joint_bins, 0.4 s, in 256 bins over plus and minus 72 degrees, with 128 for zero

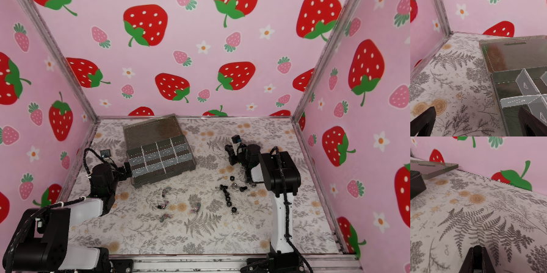R joints 6 132 58 56 -28 -9, 522 -173 28, 79 55 -27, 57 -82 0, 11. L joints -1 83 24 35 -13 -4, 383 332 106, 90 20 -39, 21 -98 -2, 95. Camera -106 -53 892, 63 -1 -78, -1 -100 0

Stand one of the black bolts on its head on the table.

128 124 128 123 128 127 95 128 128 128 128 128 128 255
